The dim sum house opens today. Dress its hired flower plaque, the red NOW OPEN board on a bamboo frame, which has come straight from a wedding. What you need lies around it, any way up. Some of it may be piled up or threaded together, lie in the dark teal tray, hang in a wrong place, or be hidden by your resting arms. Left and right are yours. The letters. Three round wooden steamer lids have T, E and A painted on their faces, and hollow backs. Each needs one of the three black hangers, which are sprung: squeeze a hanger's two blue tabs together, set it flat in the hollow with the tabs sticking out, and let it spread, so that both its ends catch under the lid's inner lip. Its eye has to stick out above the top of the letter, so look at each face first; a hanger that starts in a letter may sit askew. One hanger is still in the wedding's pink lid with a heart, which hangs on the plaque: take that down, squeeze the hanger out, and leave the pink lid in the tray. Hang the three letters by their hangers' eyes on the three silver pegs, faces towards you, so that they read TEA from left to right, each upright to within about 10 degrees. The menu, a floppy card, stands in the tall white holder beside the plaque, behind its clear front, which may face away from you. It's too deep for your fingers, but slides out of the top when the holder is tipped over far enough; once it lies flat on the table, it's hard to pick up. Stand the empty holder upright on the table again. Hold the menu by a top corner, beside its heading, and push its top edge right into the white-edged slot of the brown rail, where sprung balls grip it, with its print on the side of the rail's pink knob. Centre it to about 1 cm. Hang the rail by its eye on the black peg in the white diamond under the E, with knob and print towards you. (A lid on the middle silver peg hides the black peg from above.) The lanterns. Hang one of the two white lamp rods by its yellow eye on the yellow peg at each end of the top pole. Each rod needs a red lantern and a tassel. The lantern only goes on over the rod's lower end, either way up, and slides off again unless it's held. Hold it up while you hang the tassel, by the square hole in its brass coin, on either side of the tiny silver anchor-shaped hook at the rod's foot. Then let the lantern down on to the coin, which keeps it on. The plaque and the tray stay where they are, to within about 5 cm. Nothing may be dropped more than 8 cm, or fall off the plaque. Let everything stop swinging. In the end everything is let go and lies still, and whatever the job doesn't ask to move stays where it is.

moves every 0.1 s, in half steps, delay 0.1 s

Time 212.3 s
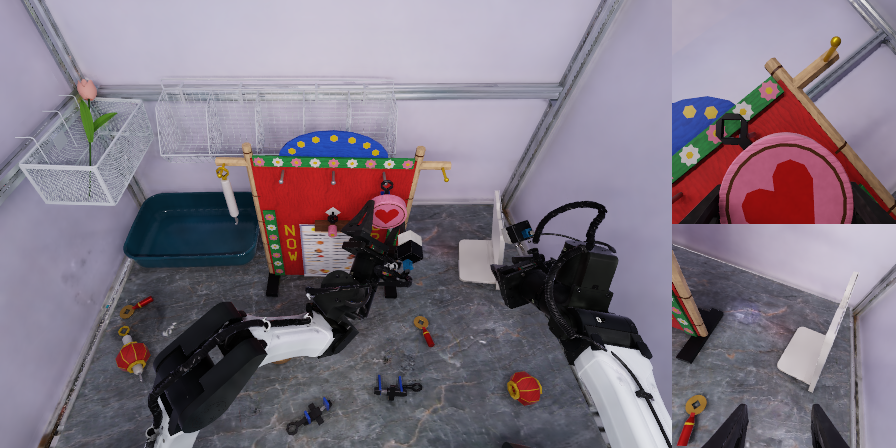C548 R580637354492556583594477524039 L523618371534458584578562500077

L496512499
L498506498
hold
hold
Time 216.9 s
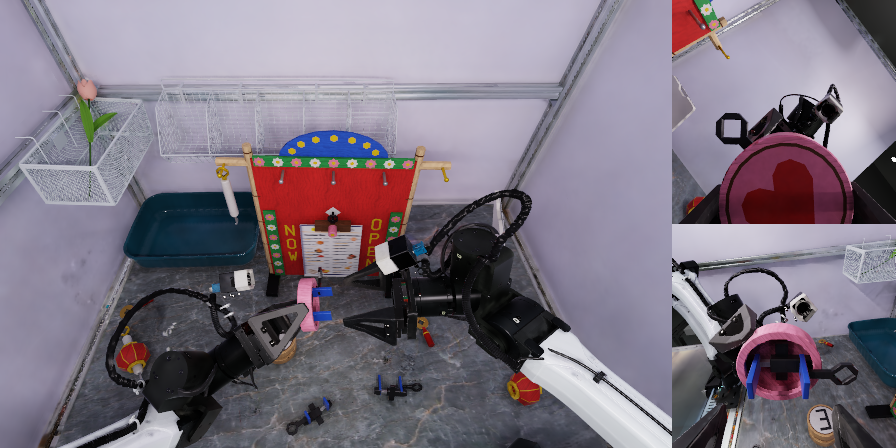C548 R503610316401515501503511599067 L491616318580457542488420441078

hold
R492500499502502502500
R484500498504502503500
R478502501
R474508502
R481514507
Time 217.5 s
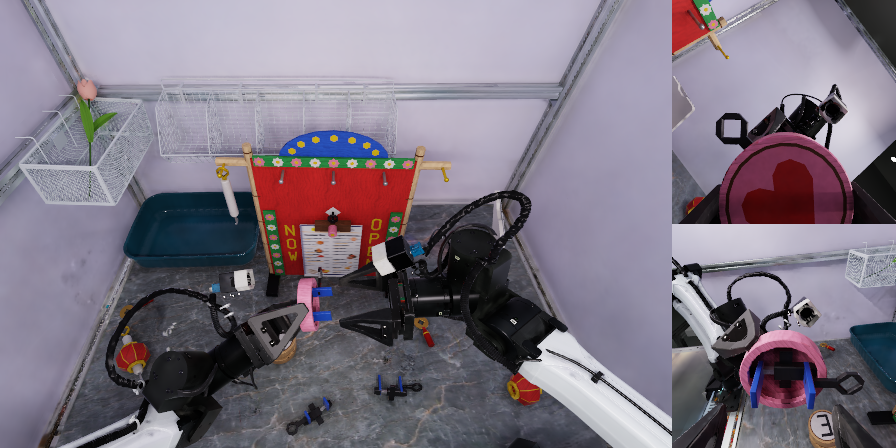C548 R501609315401514500502510600067 L491616318580457542488420441078

R483514508500504500500
R483516506
R480516505
R482516502498504498500
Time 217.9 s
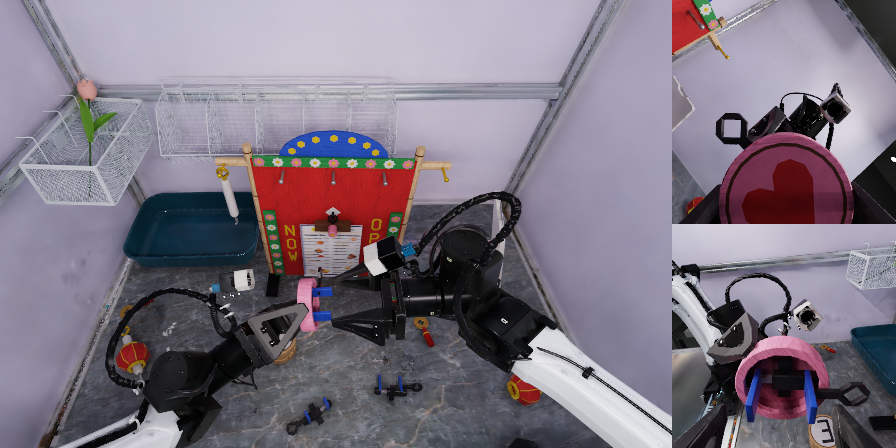C548 R498609315401514500501510600067 L491616318580457542488420441078

R482516500498502498500
R486516502
R490514503
R495510505
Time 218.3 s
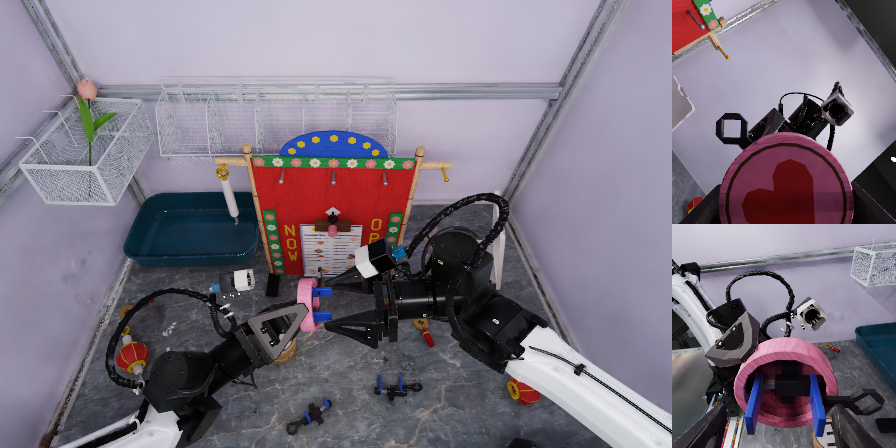C548 R496611315401514499501511599067 L491616318580457542488420441078

R496508503
R496510503
R496510503
R498510502
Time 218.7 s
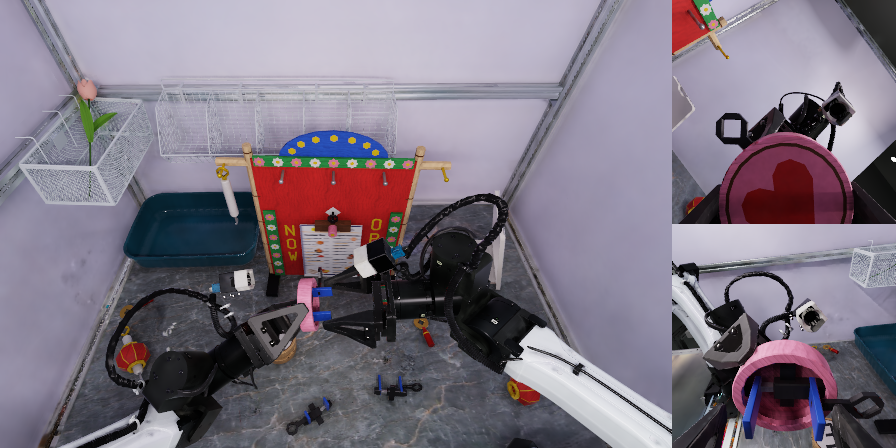C548 R496611315401514500501510599067 L491616318580457542488420441078

R500508502
R500506500
hold
hold
